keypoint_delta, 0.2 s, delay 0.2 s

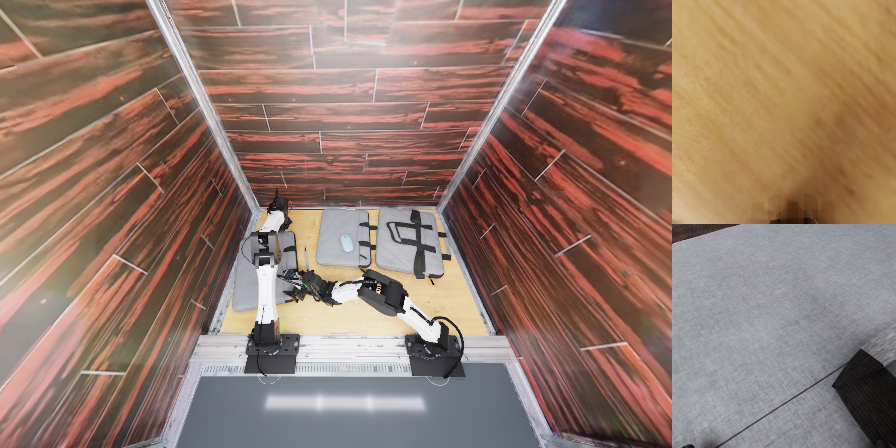R -221 868 352, -85 42 33, 36 0 93, 82. L -329 890 702, -28 90 34, 73 -3 68, 8. Camera 907, -1 78 63, 100 1 0

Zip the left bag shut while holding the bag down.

R511522496502510494505510502 L527526496534509486539509508
